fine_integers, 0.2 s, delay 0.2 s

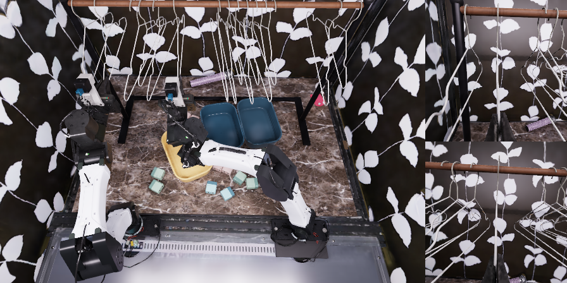R 346 123 415, 95 3 32, 2 -100 3, 3. L 340 344 407, 98 -1 18, -1 -100 2, 4. Camera -170 9 961, 49 1 -87, 3 -100 0
34580,12296,41537,18320,531,25472,342,34016,34440,40699,20027,109,23961,385

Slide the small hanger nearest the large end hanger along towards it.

34672,12113,39928,18423,255,25539,0,33862,34978,40310,20189,302,24196,0
